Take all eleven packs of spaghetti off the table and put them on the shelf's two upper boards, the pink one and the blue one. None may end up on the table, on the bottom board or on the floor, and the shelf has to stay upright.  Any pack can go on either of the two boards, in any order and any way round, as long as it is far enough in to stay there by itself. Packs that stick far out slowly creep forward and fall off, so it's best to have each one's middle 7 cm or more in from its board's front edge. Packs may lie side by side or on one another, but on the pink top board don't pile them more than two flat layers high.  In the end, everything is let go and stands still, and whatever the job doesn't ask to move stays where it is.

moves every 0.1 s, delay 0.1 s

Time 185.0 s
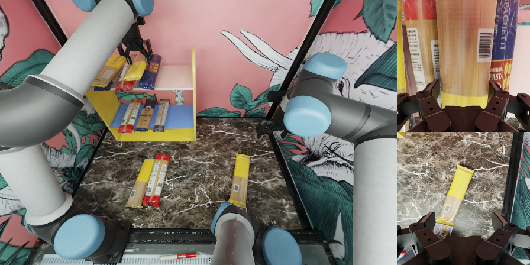C551 R568615337499600509600500509084 L432586419500600499600500501075

L500493499
L500487499
L500486500
L500487500
L501487501
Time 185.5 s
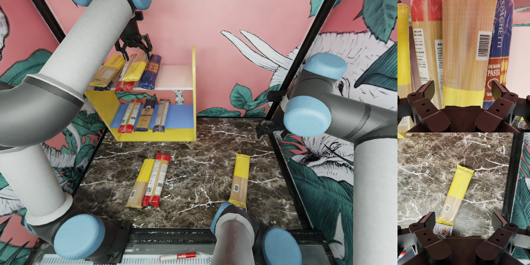C551 R568615337499600509600500509084 L432582419500600500600500501085

L501488500
L501495501
hold
L501502501
L501502501
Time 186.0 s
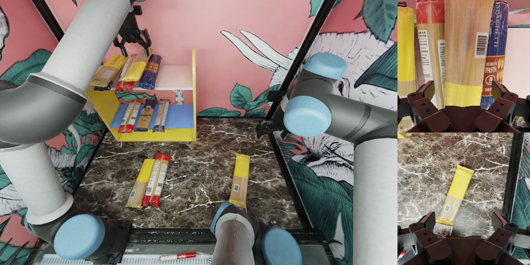C551 R568615337499600509600500509084 L432578419500600500600500501085

L501502501
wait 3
L495498497
L481493489501500499500
L462486476502500499500
L442480460504500498500
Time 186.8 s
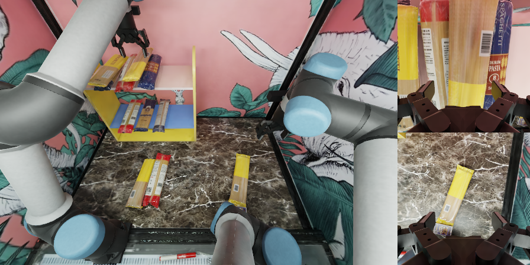C551 R568615337499600509600500509084 L428577417501600501600499501085

L429478445506500498500
L421480431508500498500
L420485419508500499500
L423493410509500500500
L429503405509500500500
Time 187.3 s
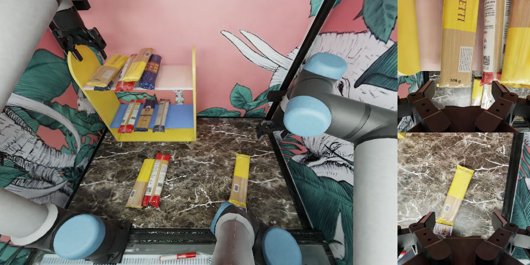C551 R568615337499600509600500509084 L396570389503599510600497500085

L439512405509500501500
L449518409508500501500
L461523418507500502500
L471524431506500502500
L481521448505500502500
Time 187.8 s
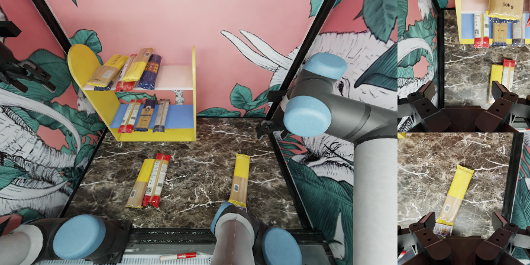C551 R568615337499600509600500509084 L371577346501597523600499500085

L488514468503500501500
L495507485
L498503495
L500501498
hold
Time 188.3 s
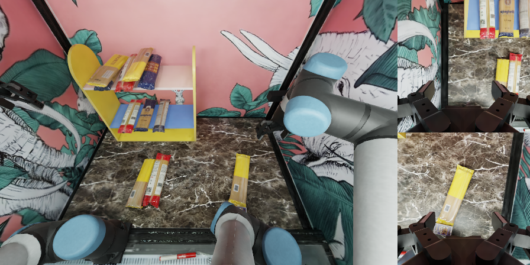C551 R568615337499600509600500508084 L368581338500597526600500500085

hold
R499501502
R497503509
R492508518500501499500
R487512528500502498500
R479517537501503497500
R470523544501503496500
R459528549502503496500
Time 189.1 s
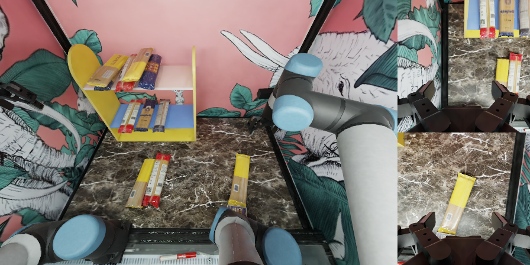C551 R560621350502600509600497505084 L368581338500597526600500500085

R447534550502503496500
R435539550504504497500
R422544546505504497500
R411548539506504498500
R402552529506504498500
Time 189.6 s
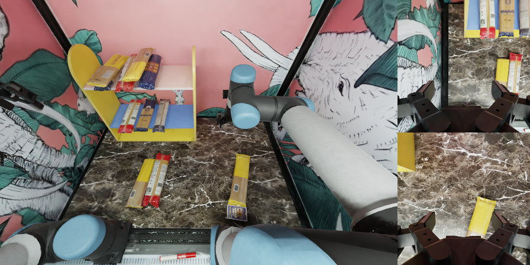C551 R534637370508599514600492500084 L368581338500597526600500500085

R396555518507505499500
R393557506508505500500
R394557493508504502500
R399556483508503503500
R406553474507503503500
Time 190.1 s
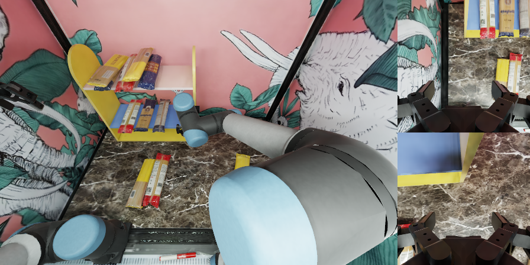C551 R487663374509597524599493492084 L368581338500597526600500500085

R417549469507503503500
R429542467505502503500
R444535470505502503500
R459526475503501503500
R475516484502501502500
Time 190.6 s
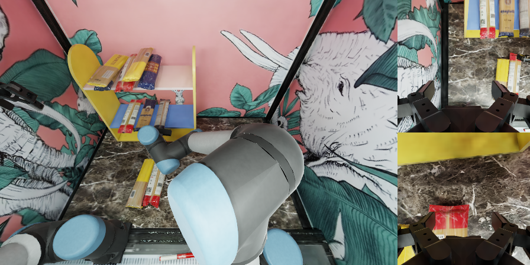C551 R452684359505594533599499488084 L368581338500597526600500500085

R489507493
R497503498
hold
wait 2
R497503503500500493500
R494506506499499486500
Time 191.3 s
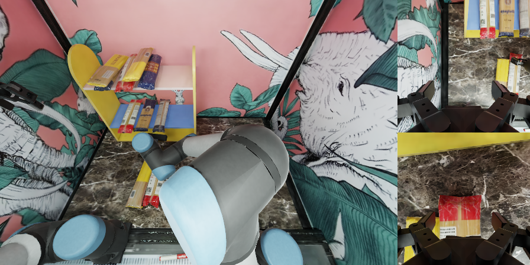C551 R450686357505594533599499488084 L368581338500597526600500500085

R492508508499498481500
R493509507498498481500
R496511506499499488500
R499514506499500495500
R502514505
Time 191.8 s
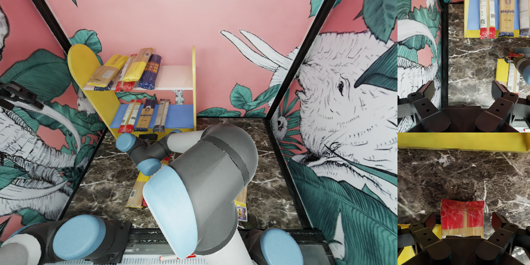C551 R447690360526591532597476490084 L368581338500597526600500500085

R502512505
R503509504
R508507501500502500500
R514504499500504500500
R512502499500504500500
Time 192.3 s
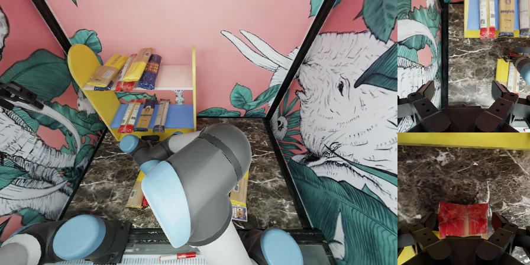C551 R449694361526591531596476489084 L368581338500597526600500500085

R512500499500505500500
R513499498500506500500
R512499498500505500500
R513499498500505500500
R514499498500505500500
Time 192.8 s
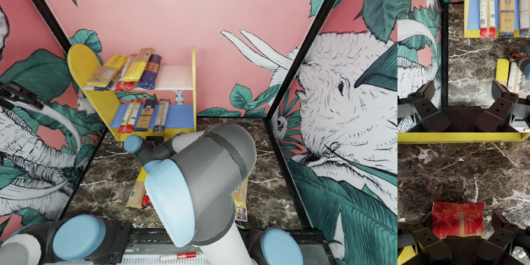C551 R454695360529591529595476482084 L368581338500597526600500500085

R513498498500505500500
R512498498501505500500
R514498497501505500500
R512499498500504500500
R512498498500505500500
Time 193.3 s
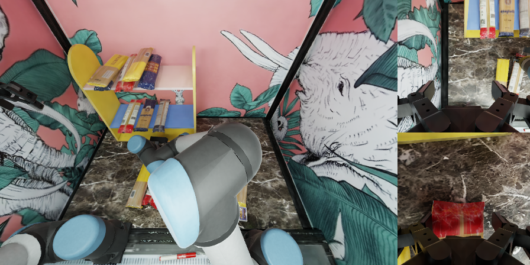C551 R459695359531591528594476475084 L368581338500597526600500500085

R513498498500506500500
R512498498500505500500
R504499494502502501500
R497500490505499502500
R495500486507499503500
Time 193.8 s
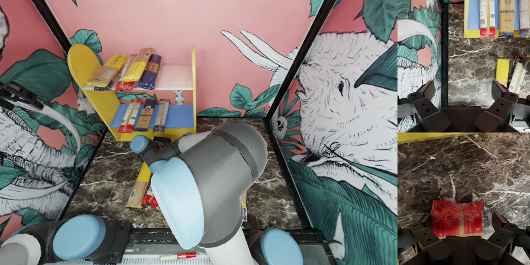C551 R462695357532591527592477469084 L368581338500597526600500500085

R496500489505499502500
R496499488505500502500
R495499488506499502500
R494499485507499503500
R495500489505499502500
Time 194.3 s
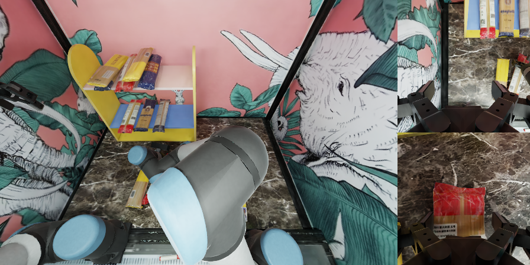C551 R460696351528589537594484469084 L368581338500597526600500500085

R496500488505500501500
R495499487506500501500
R495500484507500502500
R496500488505499501500
R496501488504499501500
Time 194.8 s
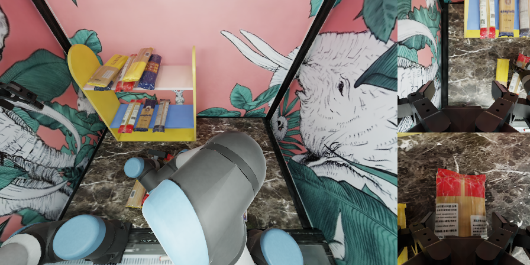C551 R458696346525586544594489468084 L368581338500597526600500500085

R496501487504499501500
R496502485505500502500
R497502487505500501500
R497502489505500501500
R497501490504500500500
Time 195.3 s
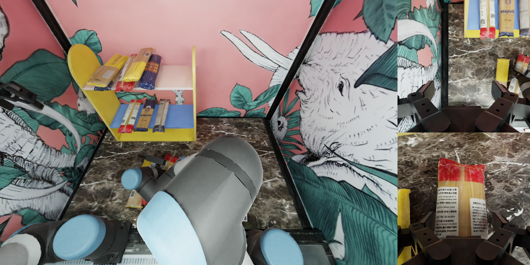C551 R456696340523583551594493468084 L368581338500597526600500500085

R497501490504500501500
R498501491503500500500
R498502491503499501500
R499501492
R499502494502500500500
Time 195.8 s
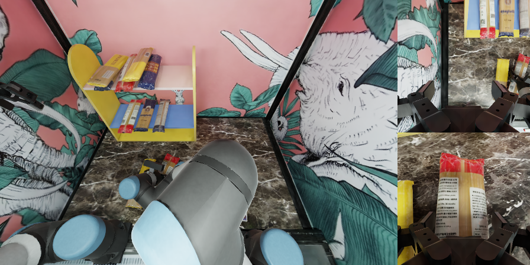C551 R454696337522581555595496468084 L368581338500597526600500500085

R499501495502500500500
R499501495
R499500495502500501500
R499500495
R499500495502500500500
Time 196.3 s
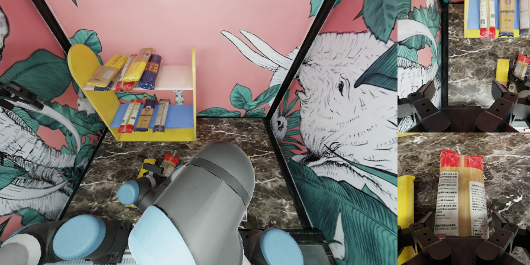C551 R454697335521579557595497468084 L368581338500597526600500500085

R499501496
R500501496502499500500
R500501497
R500500497
R499500497
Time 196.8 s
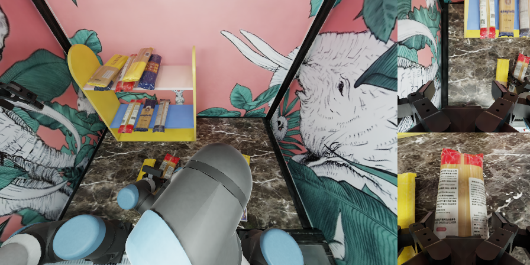C551 R453697333521578559595499469084 L368581338500597526600500500085

R499500497501500500500
R499500497
R499500497
R499501497501500500500
R500501497
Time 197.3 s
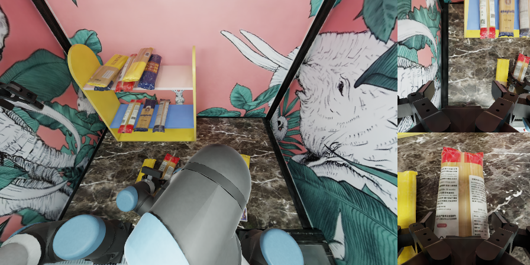C551 R453697332521577560595499469084 L368581338500597526600500500085

R500500497502500500500
R500500497
R500500498
hold
hold
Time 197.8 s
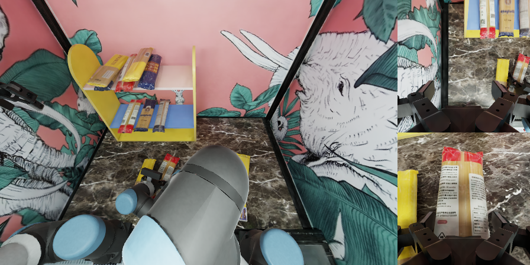C551 R453697331520576561595500468084 L368581338500597526600500500085

hold
R499501500500500501500
R497501500499499501500
R497501500
hold
R500499501500500500460
R500499501500500500460
R500498501500500500460
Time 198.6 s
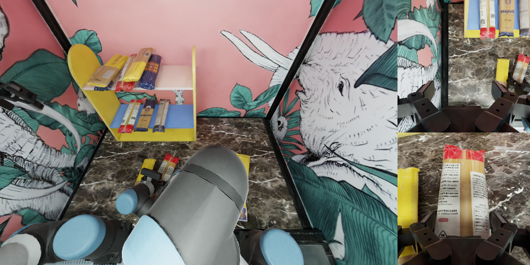C551 R452697331519577561595500469078 L368581338500597526600500500085

R500497501500500500460
R500495501500500500460
R499493501500500501460
R499488501500500501460
R499484501
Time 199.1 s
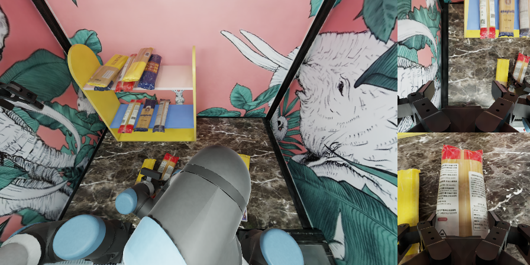C551 R452696331519577561595500470070 L368581338500597526600500500085

R500484501
R500484502
R500483502
R499484502
R499490502
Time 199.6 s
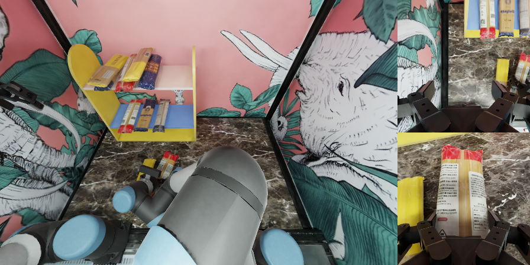C551 R452690331519577561595500470070 L368581338500597526600500500085

R499495502
R499497502
R499497501
R499497501
R499497501
R499497501
R499497501
R499497501
R499498501
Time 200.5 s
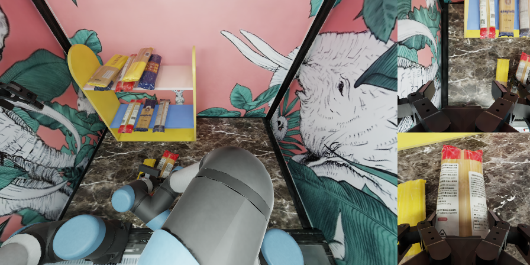C551 R452689331519577561595500470070 L368581338500597526600500500085

hold
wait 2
R502492507
R510474524499498500490
R521449545498495500490
R533431559499492500490
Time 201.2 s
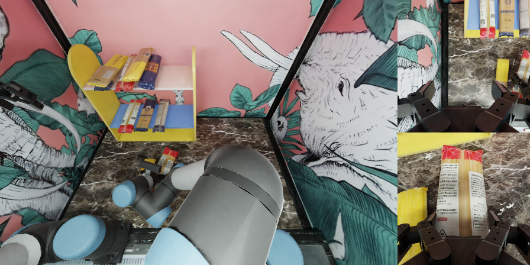C551 R454683336518578561596500471070 L368581338500597526600500500085

R541425559500491500490
R542433549502492500490
R531453532502495500490
R516479514
R505496503
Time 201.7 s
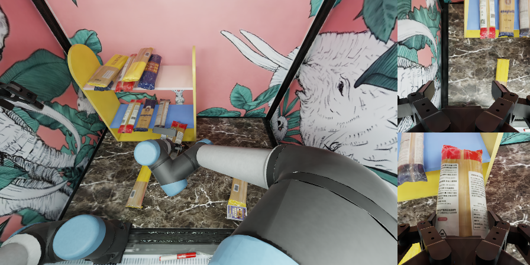C551 R469654358511577563598501482070 L368581338500597526600500500085

hold
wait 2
R497500513499499500490
R489500545498496500490
R484502589498492500490
R486505623499489500490
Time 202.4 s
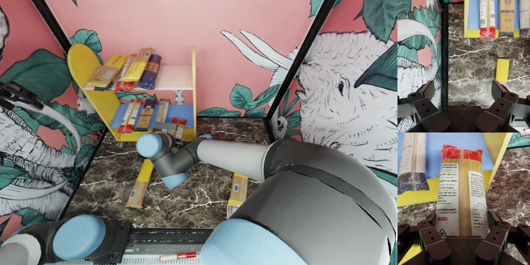C551 R467654367509578562599501485070 L368581338500597526600500500085

R497508635501488500490
R506509622502489499490
R510508584502492499490
R506504539501496499490
R502501510
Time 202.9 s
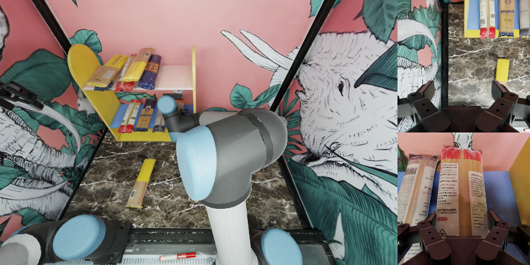C551 R467657416500577564600500500070 L368581338500597526600500500085

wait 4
R498504501
R498507501
R498509501
R499508501
R499507500
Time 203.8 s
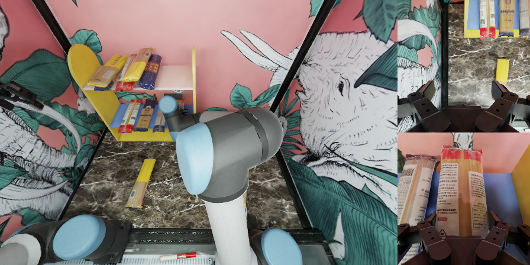C551 R467660418500577564600500501070 L368581338500597526600500500085

R500506499
R500505499500500501515
R500504499500500501515
R500503499500500500515
R500502499500500500510
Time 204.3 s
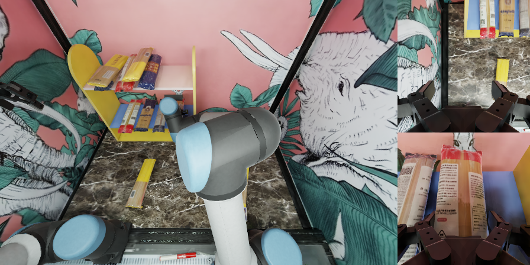C551 R467661418499576565600501501085 L368581338500597526600500500085

R500500493
R500498487
R500497483
R500498486
R499497486
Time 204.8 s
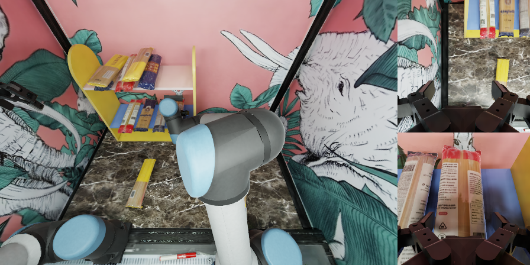C551 R467659414499576565600501501085 L368581338500597526600500500085

R500496486
R500494484
R500495486
R499494486
R499493486
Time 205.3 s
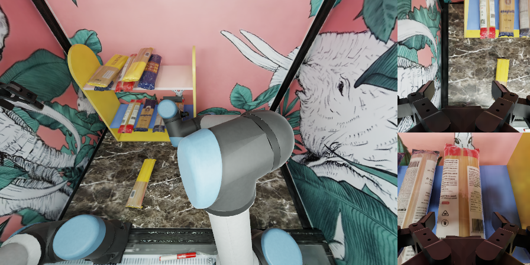C551 R467657409499576565600501501085 L368581338500597526600500500085

R500491484
R500494487
R500493488
R500492488
R500489486
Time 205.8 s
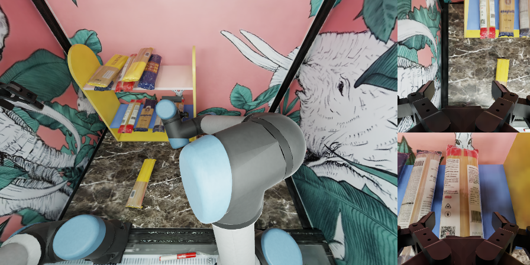C551 R467652404499576565600501501085 L368581338500597526600500500085

R500492489
R499497493
R500501496
R500503497
R500503497
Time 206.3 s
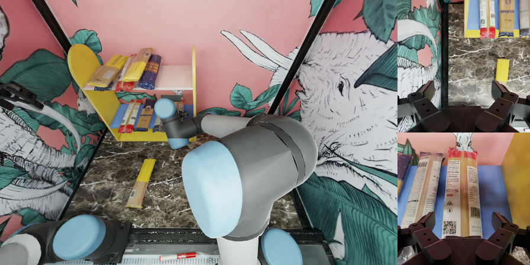C551 R467649402499576565600501501085 L368581338500597526600500500085

R500502497
R500502497
R500503498
R500503498
R500503498
R500503498
R500503498
R500502498
R500501499
R500501499
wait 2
R507496486
R521490461
R527487450
R519491467
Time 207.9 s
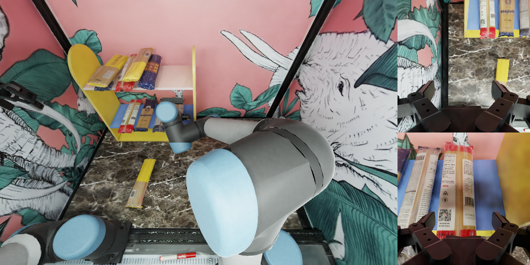C551 R471648393499577564600500501085 L368581338500597526600500500085

R506496490
hold
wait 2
R509502501499501500500
R534510500496502498500
R568522497491505496500
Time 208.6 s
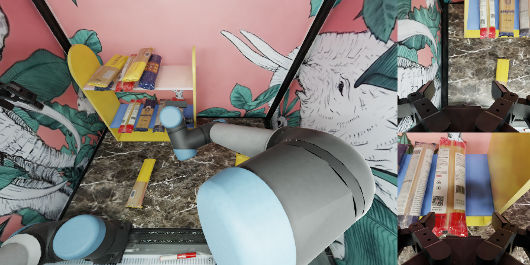C551 R476647388500577564600500500085 L368581338500597526600500500085

R599533488485507494500
R618541474481509495500
R625546455478510497500
R621549438477511500500
R606549424477512503500
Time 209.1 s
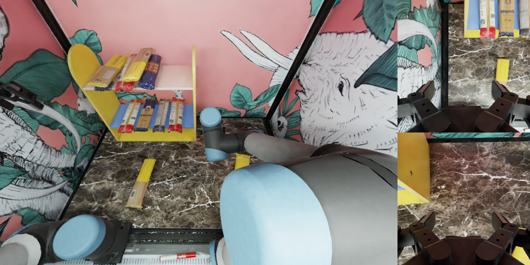C551 R523664377512591541599492489085 L368581338500597526600500500085

R587547417479511507500
R563542418482511509500
R542535427485509510500
R525527442489508508500
R513517464493505506500
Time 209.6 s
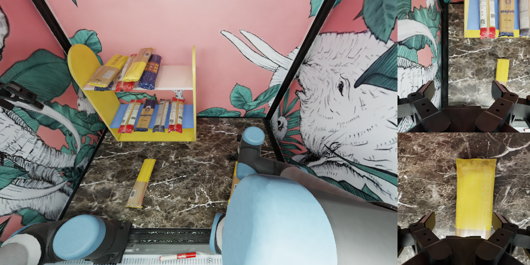C551 R555683342505599511597498475085 L368581338500597526600500500085

R505508484497502503500
R501502496
hold
hold
hold
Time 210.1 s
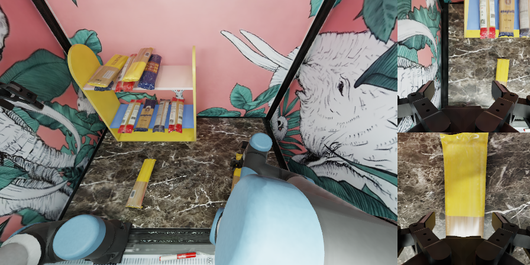C551 R558686336502600506596500472085 L368581338500597526600500500085

R499506500
R499512500
R500517499500501499500
R500516499
R500516500
R499516501
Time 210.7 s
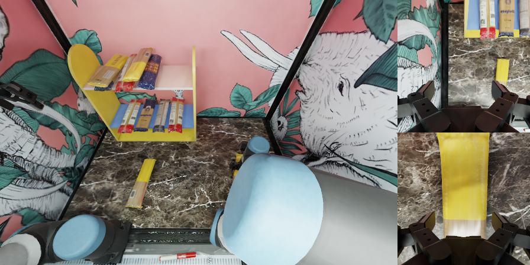C551 R558691335502600506596500471085 L368581338500597526600500500085

R499517500
R499516500
R500513500
R500511501
R500508500
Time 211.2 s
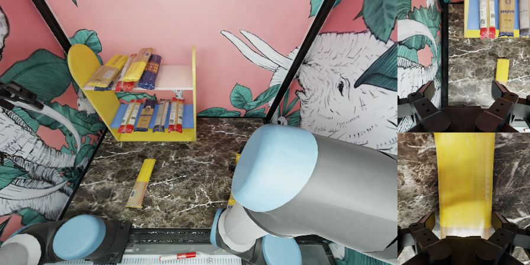C551 R558698336502600506596500471085 L368581338500597526600500500085

R500506500
R499504499
R499503500
R500502500
hold
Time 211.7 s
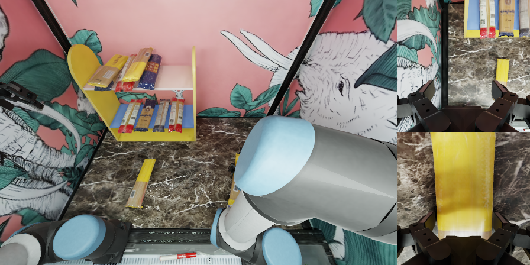C551 R558700336502600506596499471085 L368581338500597526600500500085

R500500500501500500494
R500499500501500500494
R500498500500500500488
R500497501500500500494
R500497501500500500460
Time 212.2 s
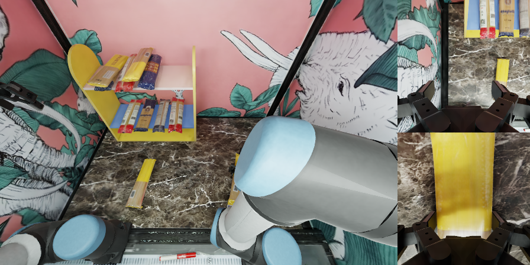C551 R558700335502600506596500471074 L368581338500597526600500500085

R500497501500500500460
R501497501500500500460
R501496502500500500460
R501495502
R501493502
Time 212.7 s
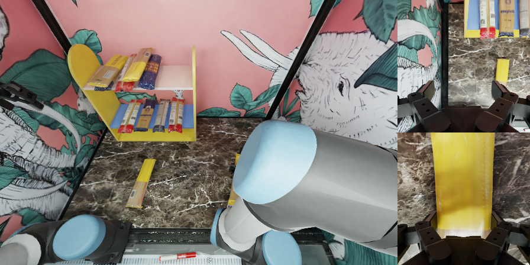C551 R557699335502600506596500471074 L368581338500597526600500500085

R501489504
R502485507
R502484508
R503484509
R503484510
